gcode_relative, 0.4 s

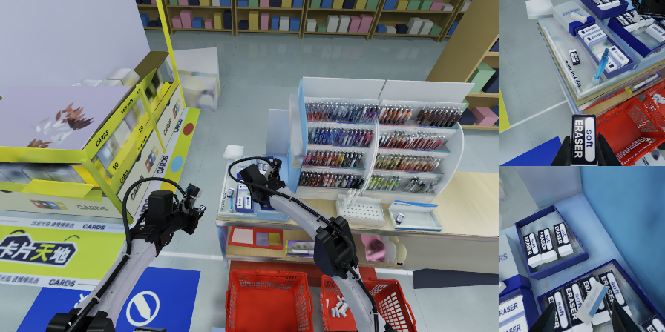R 536 -50 140, 75 -31 -59, -46 -88 -11, 46. L 372 214 186, 66 -42 -62, -53 -85 1, 20. Camera -62 42 892, 68 -1 -74, -1 -100 0

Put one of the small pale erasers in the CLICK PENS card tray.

T1 G91 G1 X0.2 Y0.4 Z-0.7 A-0.1 B0.1 C0.0 S45.4
T2 G91 G1 X0.0 Y0.0 Z0.0 A0.0 B0.0 C0.0 S9.5
